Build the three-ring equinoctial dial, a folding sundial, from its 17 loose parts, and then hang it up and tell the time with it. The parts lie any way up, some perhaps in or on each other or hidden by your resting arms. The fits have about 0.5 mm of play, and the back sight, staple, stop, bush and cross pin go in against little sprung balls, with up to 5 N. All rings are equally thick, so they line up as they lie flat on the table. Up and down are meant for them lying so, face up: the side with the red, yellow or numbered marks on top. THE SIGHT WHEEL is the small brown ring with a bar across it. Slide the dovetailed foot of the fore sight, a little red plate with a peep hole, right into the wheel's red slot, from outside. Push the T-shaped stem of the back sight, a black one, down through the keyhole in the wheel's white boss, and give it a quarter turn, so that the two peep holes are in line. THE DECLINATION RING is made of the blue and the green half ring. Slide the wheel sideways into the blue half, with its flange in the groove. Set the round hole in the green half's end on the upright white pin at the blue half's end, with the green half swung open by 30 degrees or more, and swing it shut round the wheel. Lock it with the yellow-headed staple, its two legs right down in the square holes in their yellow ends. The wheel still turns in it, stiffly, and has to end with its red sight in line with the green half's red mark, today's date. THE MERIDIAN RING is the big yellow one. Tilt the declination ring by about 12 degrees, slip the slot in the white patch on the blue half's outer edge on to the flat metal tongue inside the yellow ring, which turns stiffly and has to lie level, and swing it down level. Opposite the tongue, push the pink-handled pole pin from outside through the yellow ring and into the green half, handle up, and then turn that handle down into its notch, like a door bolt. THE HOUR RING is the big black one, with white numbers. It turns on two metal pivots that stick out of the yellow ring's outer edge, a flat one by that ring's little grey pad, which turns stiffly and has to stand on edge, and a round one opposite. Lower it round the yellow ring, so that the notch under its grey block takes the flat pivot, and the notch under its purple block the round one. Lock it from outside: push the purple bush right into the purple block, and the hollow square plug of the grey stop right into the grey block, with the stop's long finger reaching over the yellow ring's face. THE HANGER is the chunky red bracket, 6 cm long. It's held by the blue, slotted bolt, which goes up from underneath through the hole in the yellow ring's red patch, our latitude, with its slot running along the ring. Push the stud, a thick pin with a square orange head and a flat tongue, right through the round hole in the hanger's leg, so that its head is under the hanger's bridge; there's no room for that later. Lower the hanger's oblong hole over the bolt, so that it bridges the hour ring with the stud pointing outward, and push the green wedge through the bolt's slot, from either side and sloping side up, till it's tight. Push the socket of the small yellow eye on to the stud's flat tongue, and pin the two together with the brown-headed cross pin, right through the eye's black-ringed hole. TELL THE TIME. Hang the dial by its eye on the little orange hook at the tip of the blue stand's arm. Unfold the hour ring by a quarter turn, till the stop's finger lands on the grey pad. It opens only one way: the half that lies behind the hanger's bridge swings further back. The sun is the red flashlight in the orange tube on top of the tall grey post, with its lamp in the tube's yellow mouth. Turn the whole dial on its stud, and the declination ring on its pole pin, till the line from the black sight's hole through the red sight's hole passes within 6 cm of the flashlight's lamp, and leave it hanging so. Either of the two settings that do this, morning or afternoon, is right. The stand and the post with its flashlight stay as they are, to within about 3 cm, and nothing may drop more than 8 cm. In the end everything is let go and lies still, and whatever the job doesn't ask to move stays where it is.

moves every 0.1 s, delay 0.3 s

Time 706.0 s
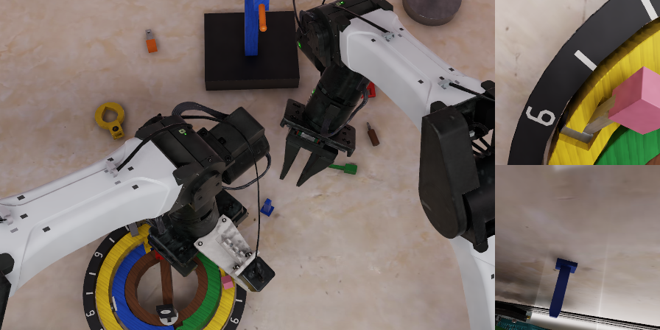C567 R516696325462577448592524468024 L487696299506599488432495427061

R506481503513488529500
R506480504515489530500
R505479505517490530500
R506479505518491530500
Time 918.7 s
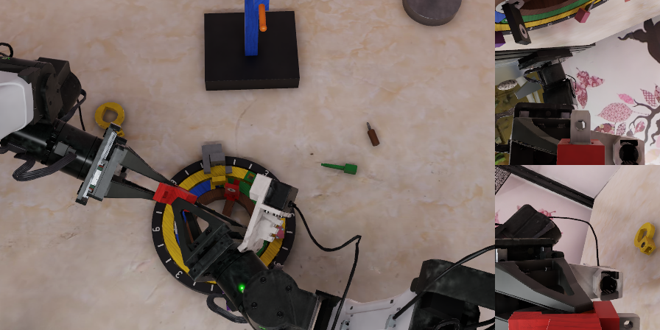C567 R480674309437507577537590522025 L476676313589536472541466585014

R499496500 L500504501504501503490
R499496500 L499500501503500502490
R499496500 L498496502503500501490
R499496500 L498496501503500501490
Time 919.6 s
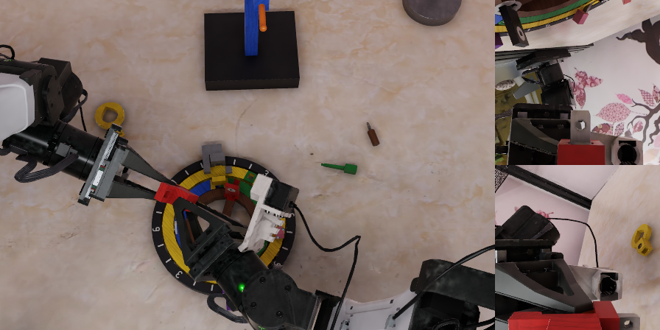C567 R481675309437508578538590521025 L476677313589535472540466585014

R500498500 L499498500503501502490
L498500500502501502490
L498501500
hold
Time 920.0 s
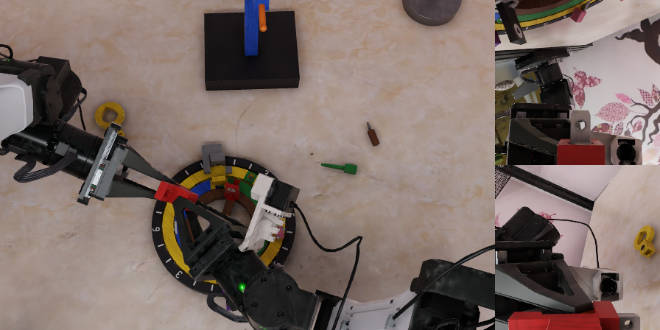C567 R481674309437507578537591522025 L476676313589535473540465585014

hold
L499501500501501502515
L499501500501500501515
L500500501501500501512
L501499502
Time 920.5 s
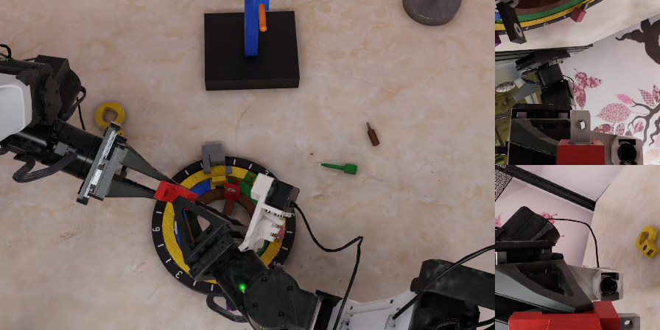C567 R481674309437506578536591522025 L476676313589536473540465584015

L501498502
L501498502
L496497502
L492495502500501499500
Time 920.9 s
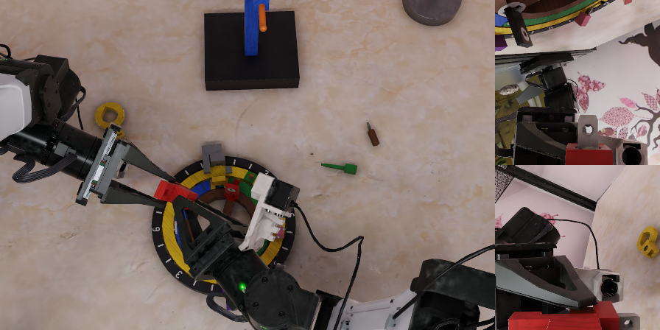C567 R481673309437506578536591522025 L476676313588538472541465584028

L486492502
R500502500 L482490502
R500503500 L480492501496500499500
R501503500 L481494499494501499500
R501503500 L483495499494501499500
R501503500 L486495499494501498500
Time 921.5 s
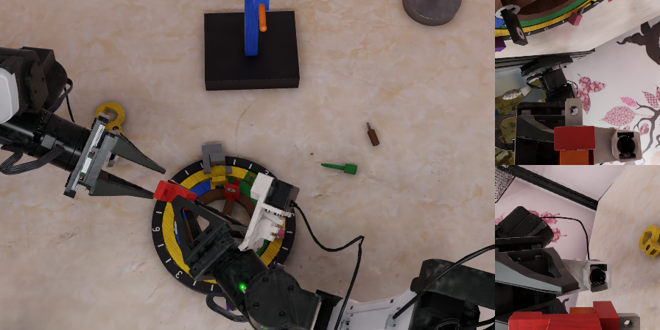C567 R480673309437505577535591522025 L472673315588540474542461582028

R500503500 L490496498494500498500
R500503500 L492496498494500498500
L492497499494500498500
L491497501494499498500
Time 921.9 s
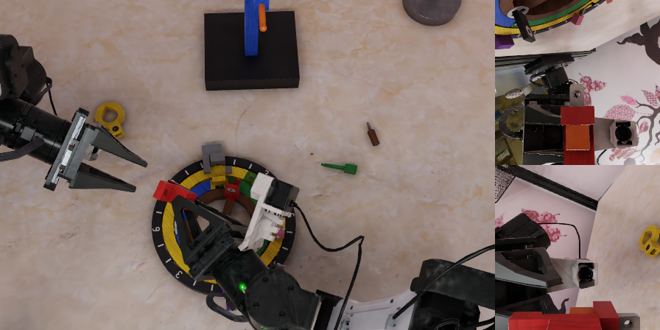C567 R480673309437505577535591522025 L467672316588540474542461582028

L491497502494499498500
L492498501494499498500
L495498499494499498500
L498499498494499498500
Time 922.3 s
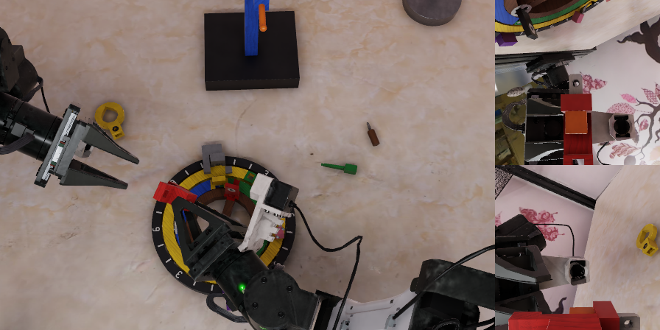C567 R480674309437506577536591522025 L465671317588540474543461582028

L499500498494499498500
L499500498494499498500
L499500498494499498500
L499500499495499498500
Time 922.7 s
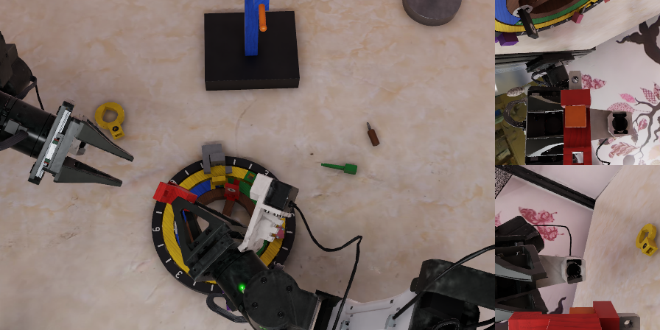C567 R480674309437506577536591522025 L463670318588540474542461582028

L500498498495499498500
L501496498496499499500
L501495497496499499500
L501495497496499499500
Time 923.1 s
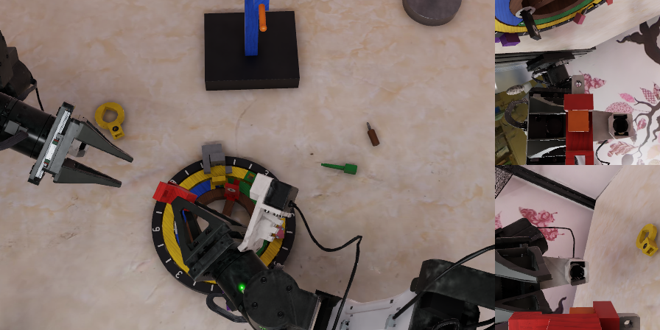C567 R480674309437506577536591522025 L463671318588539473542462582028

L501495497496499499500
L501495497496499499500
L501495497496499499500
L501496496496500499500
L501496496496500500500
L500496495496500500500
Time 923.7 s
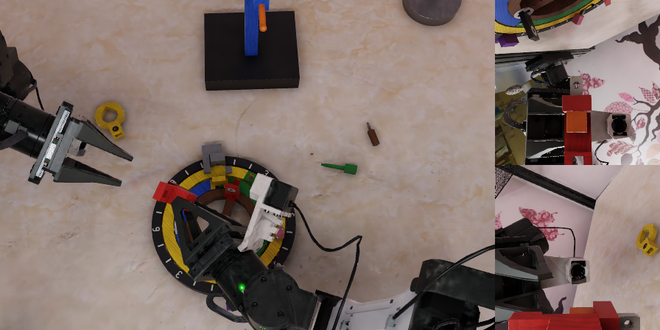C567 R480674309437506577536591522025 L463671318588539474542461582028

L500497495495500500500
L500497495495500500500
R503504502500500494490 L500497495495500500500
R505507504501499488490 L500497495495500500500
R509508507503498481490 L500497495495500500500
R512506509504498477490 L500497495495500500500
R514507511505497474490 L500497495495500500500
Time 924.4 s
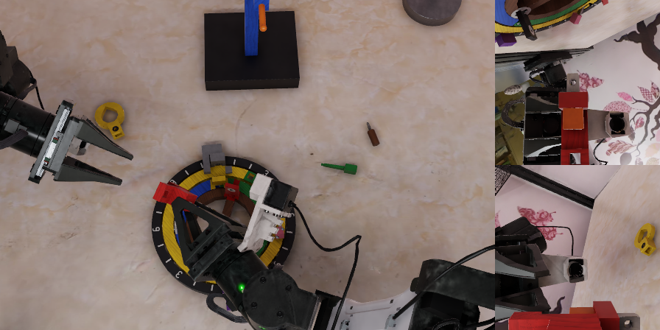C567 R480675309437508577538590522025 L463671318588539474541461582028

R515511511504496471490 L500497495496500500500
R515513511504495470490 L500497495496500500500
R515514510503494469490 L500497495496500500500
R515514509502493469490 L500497495496500500500
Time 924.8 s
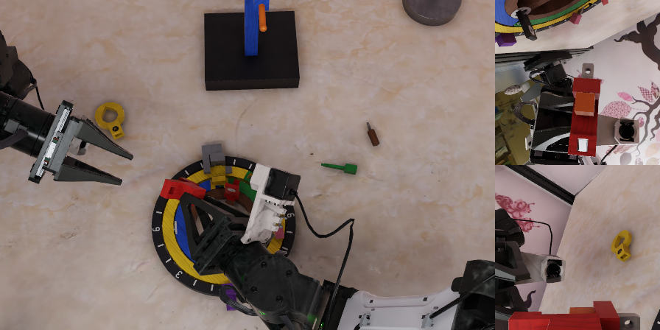C567 R483675311438516577551582525025 L463671318588539474541461582028

R516514509501492469490 L500497495496500500500
R517513509500491469490 L500497495496500500500
R518514508499490469490 L500497495496500500500
R519514507498489470490 L500497495496500500500
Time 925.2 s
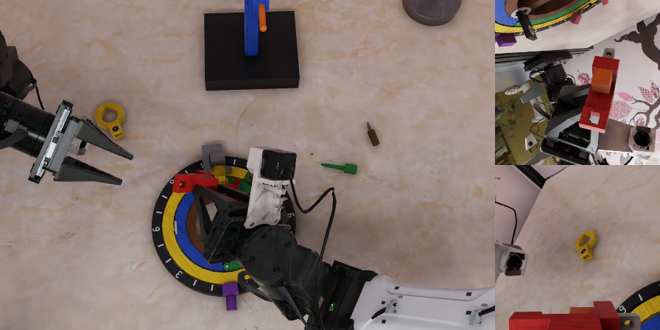C567 R487677315441532574572563530025 L463671318588539474541461582028

R519515507497489470490 L500497495496500500500
R520515507496488471490 L500497495496500500500
R520513507495487472490 L500497495496500500500
R522513506494486473490 L500497495496500500500
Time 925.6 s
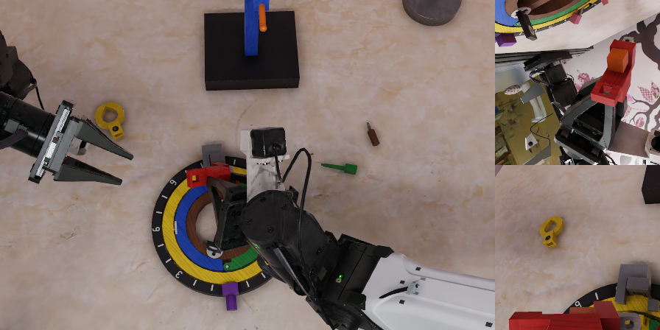C567 R491678318446546570583544535025 L463671318588539474541461582028

R522513505493485473490 L500497495496500500500
R522514504491484474490 L501497495496500500500
R522517504490483474490 L501497495496500500500
R523521504487483474490 L501497495496500500500
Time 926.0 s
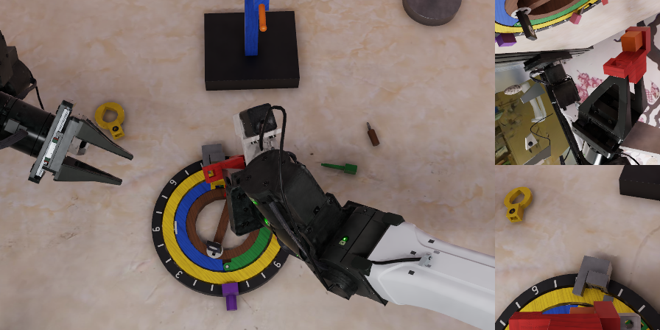C567 R497681323454563562587522544025 L463671318588539474541461582028

R525525502485482474490 L501497495496500500500
R525523502484481476490 L501497495496500500500
R526521502483481478490 L500497495496500500500
R523519503483482482490 L500497495496500499500
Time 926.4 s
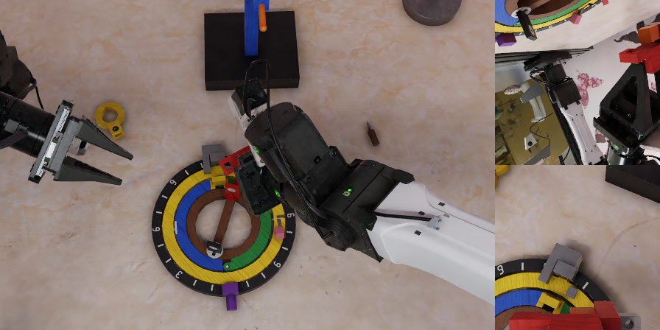C567 R501681327461576551584507554025 L463671318588539474541461583028

R521518502484483485490 L500497495497501499500
R516516497487488489490 L500497495496500499500
R513518492489491492490 L501497495496500500500
R509520491491494495490 L501497495496500500500
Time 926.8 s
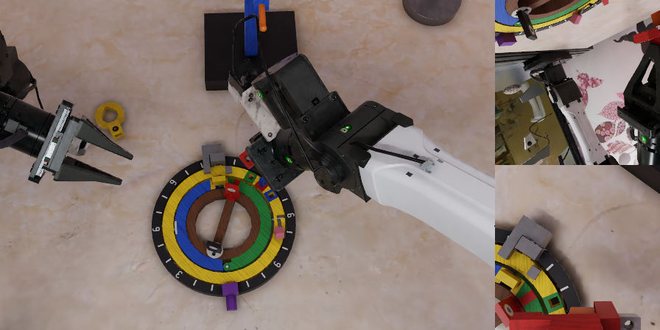C567 R507683333469588537575499566025 L463671318588539474541462583028

R507519493493495496490 L501497496496500500500
R506519495494497497490 L500496496497500500500
R506518496495499498490 L500496496497500500500
R505518496495499498490 L500496496497500500500
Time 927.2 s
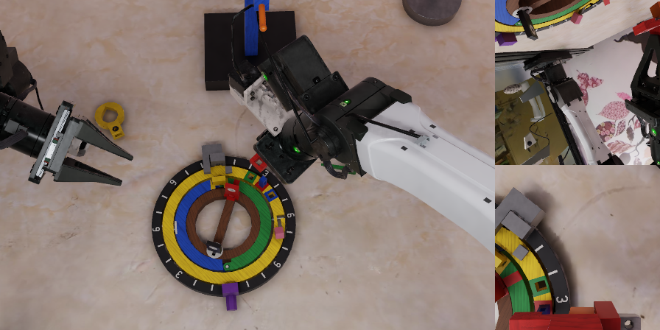C567 R510686333472592528570499572025 L463671318588539474541462583028

R506519495495500498490 L500496496496500500500
R506522494495500498490 L500496496496500500500
R507521494495500498490 L500496496496500500500
R506518495495500498490 L500496496496500500500
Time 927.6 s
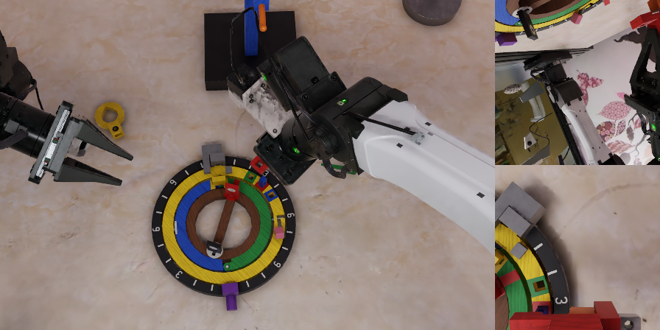C567 R510688333473592527568499573025 L463671318588539474541462583028

R506515495495500499490 L500496496497500500500
R506513495496500499490 L500496496496500500500
R506513495496500499490 L500496496497500500500
R506513495496500498490 L500496496497500500500
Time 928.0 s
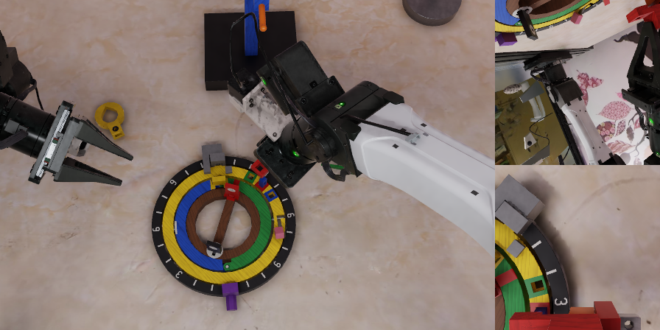C567 R510690333473593526568499573025 L463671318588539474541462583028

R505510496496500498490 L500496496497500499500
R503507497497500499490 L500496496497500500500
R502504497 L500496496496500500500
R502502497 L501497496496500500500
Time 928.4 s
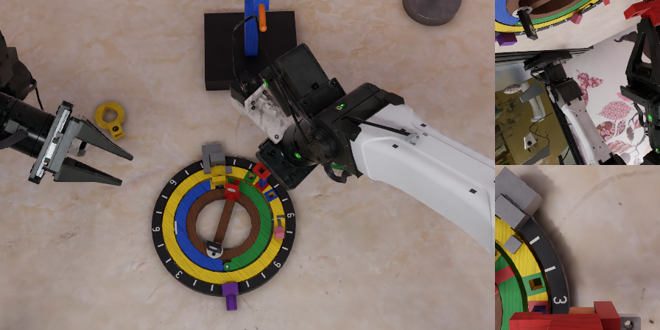C567 R511692332473593525568500573025 L463671318588539474541462583028

R501501498 L500496496496500500500
R501501498 L500496496497500500500
L500496496497500500500
L500497496496500500500
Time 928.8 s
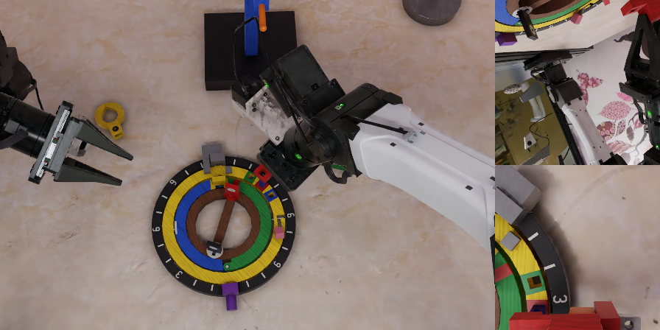C567 R511693332473594523568501573025 L463671318588539474541462583028

L501497496496500500500
L500497496497500500500
L506501499500498501500
L511505502504496502500
L518510503511493503500
L524517510521491504500
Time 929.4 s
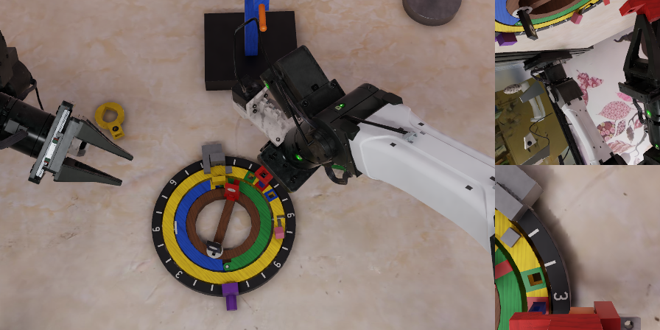C567 R511694332474594522568502573025 L463671318588539474541462583028

L528522520530489504500
L529523530536487504500
L530522537539486503500
L532521539541485503500
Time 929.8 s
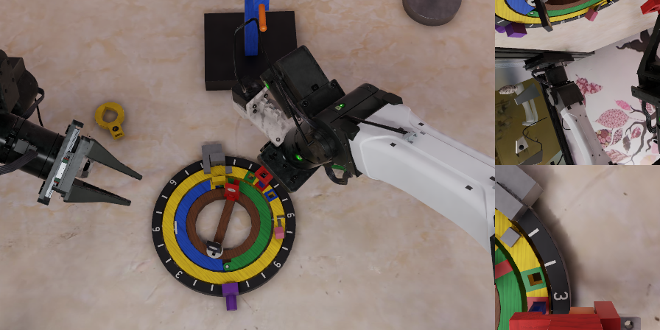C567 R511694332474594522568502573025 L467672311587543477539467586028

L535519539544484504500
L538515539547483504500
L540512539549481504500
L541507539550481503500
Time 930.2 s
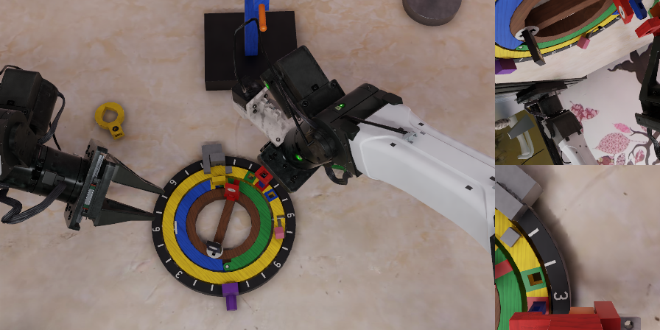C567 R511694332474594522568502573025 L473678309586550490535457584028

L537499540547482500500
L535493539545483498500
L533487539543484496500
L529481539540486494500
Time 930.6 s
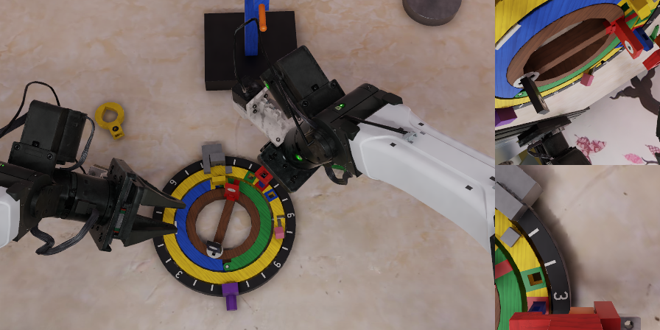C567 R511694332474594522568502573025 L479687308582558502535448578028

L525475539536488493500
L520469539532490491500
L518469535529492491500
L517473529526494491500
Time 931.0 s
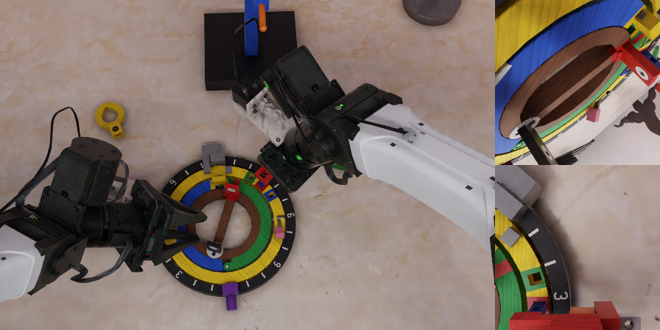C567 R511694332474594522568502573025 L485695307577562518534438570028

L517476524523495492500
L516476523522496492500
L514475523520497491500
L512474523519497491500
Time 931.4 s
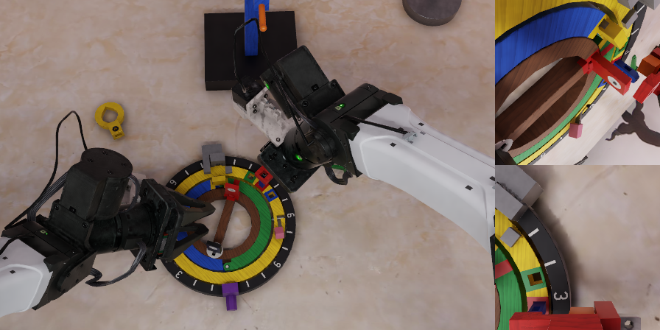C567 R511694332474594522568502573025 L488694310575560528531431565028

L512474522518498491500
L512474521518498491500
L512474521518498491500
L512473520517499490500
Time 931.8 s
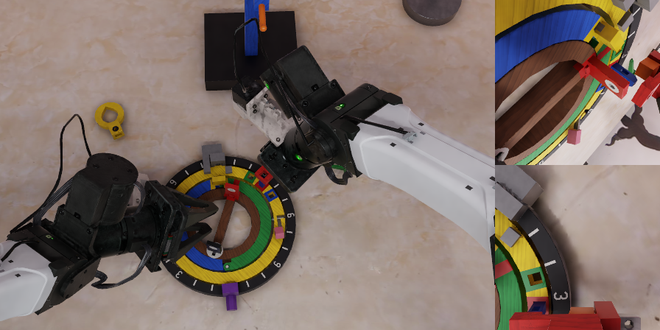C567 R511694332474594522568502573025 L489695310574559531531429563028

L512471520517499490500
L512469519516500490500
L511471517515500491500
L510474515513500492500
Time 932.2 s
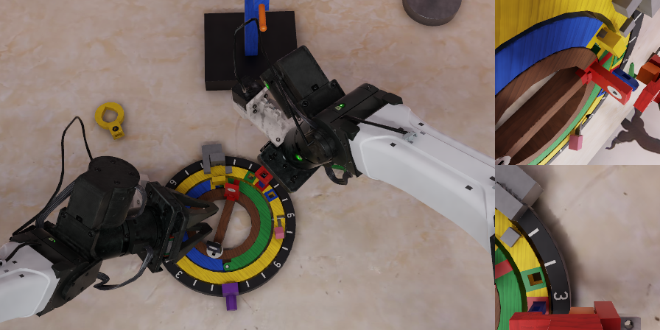C567 R511694332474594522568502573025 L489696311574559532530428563028

L509477513511500493500
L508480510509500494500
L506484508508500495500
L505487506506500496500
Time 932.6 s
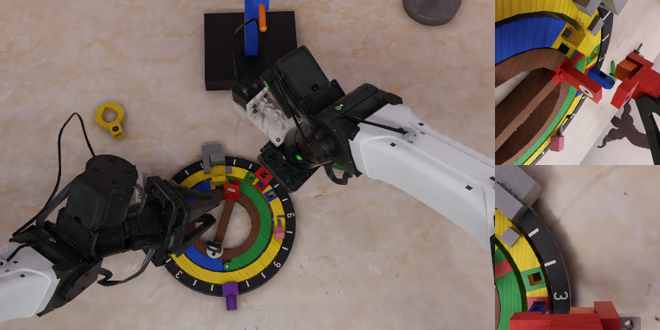C567 R511694332474594522568502573025 L490693313576554537527423558028

L503491504504500497500
L501495502
L500498501
hold
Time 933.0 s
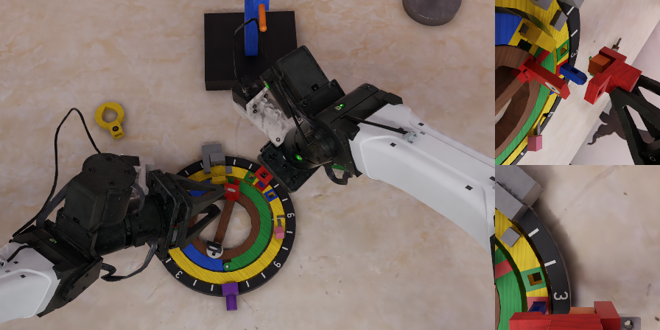C567 R511694332474594522568502573025 L492689315578549540524419553028

hold
hold
R500500501
R499500501
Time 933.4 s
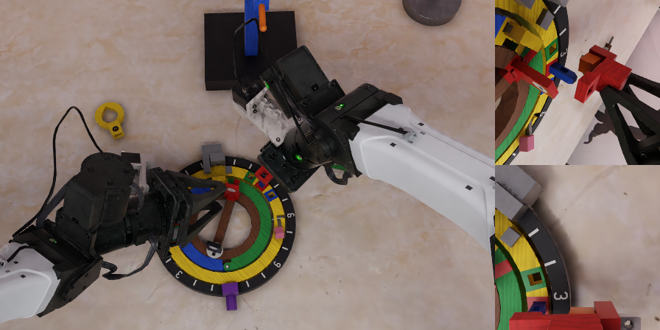C567 R511694332474594522568502573025 L492688316578547541523417552028

R499501501
R499503501
R500502502
R500502501
R499502501
R499502501
R499502501
R500502501
R500502501
R500502501
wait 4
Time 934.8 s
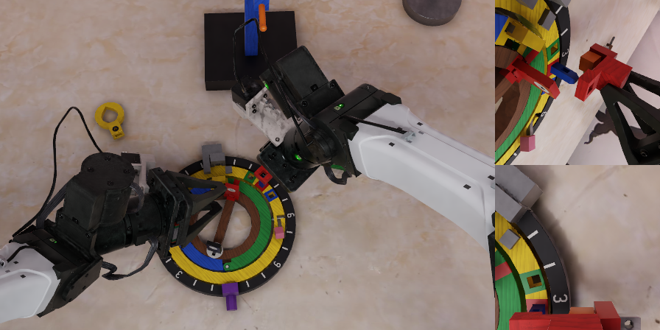C567 R511694332474594522568502573025 L492688316578547540523418552028

R500500500
R500501500
R500502500
R500503500
R500503500
R500504500
R501503500
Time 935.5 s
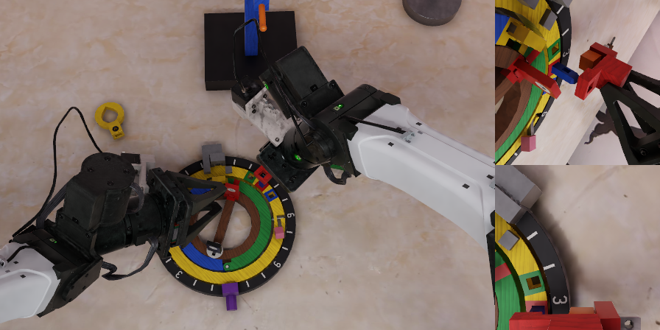C567 R511694332474594523568501573025 L492689315578548540523418552028

R501503500
R501503500
R500504500
R501504500
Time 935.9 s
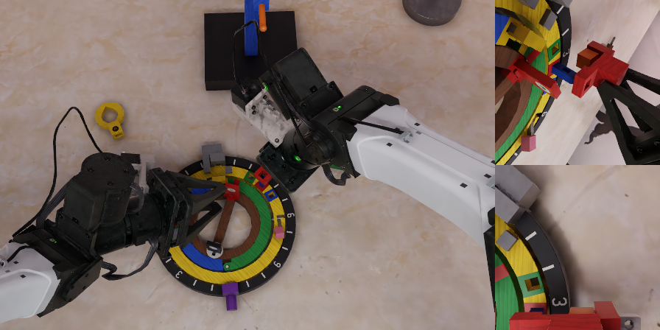C567 R511695332474594522568502573025 L492689315578548540523418552028

R501504500
R501502499
R500501500
hold
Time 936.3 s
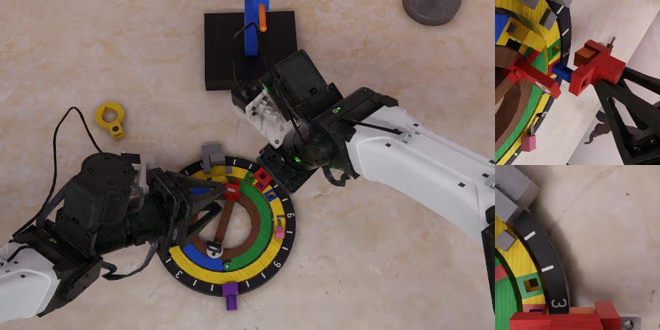C567 R511696332474594522568502573025 L492689315578548540523418552028

hold
R500503500
R499505500501500500490
R499506500
R499507500
R499506501
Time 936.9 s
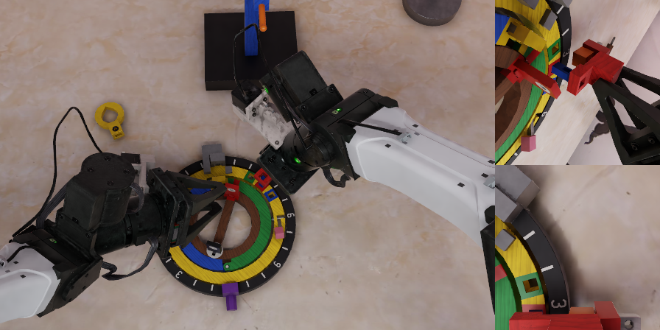C567 R511697332474594522568501573025 L492689315578548540523418552028

R499506500
R499506500
R499506500
R499507500
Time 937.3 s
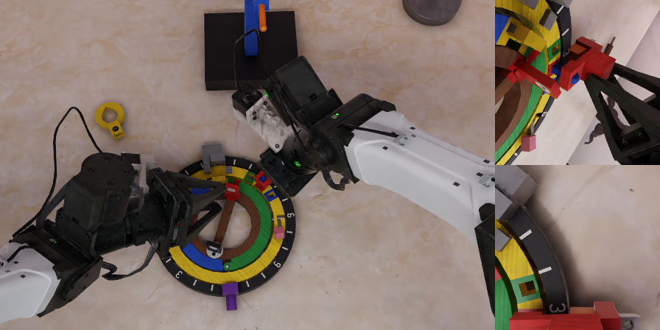C567 R511699332474594523568501573025 L492689315578548540523418552028

R499507500
R499505500
R499502500
R500502499
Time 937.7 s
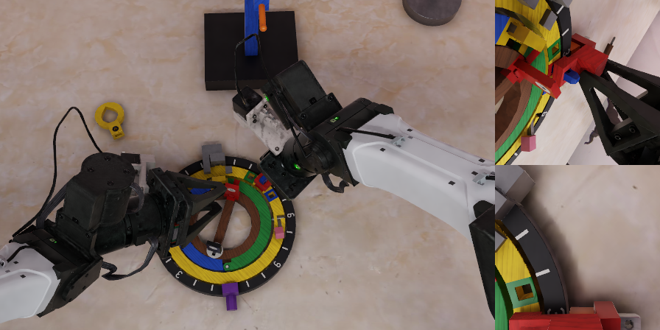C567 R511701332474594523568501573025 L492689315578548540523418552028

R500502499
R500502499
R500502499
R500502499
R500502499
R500502499
R501502499
R501502499
R501502499
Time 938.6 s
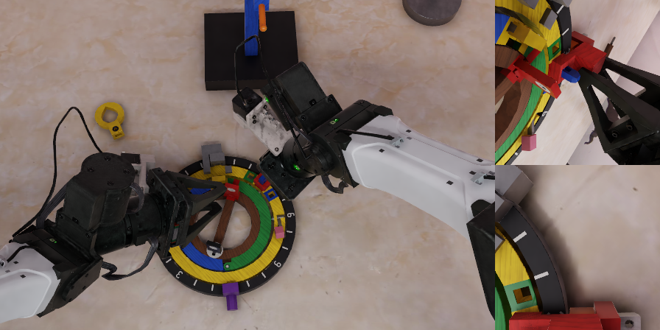C567 R511701332473593523568501573025 L492689315578548540523418552028

R501502499
R501502499500499499514 L498502500503504504472
R501502499500500499509 L496505501506507507472
R501501499500500499505 L496505502510512510490
R499497500 L496503506513514512500
R498494501 L497501508515517513500
R498494501 L498502508516519514500
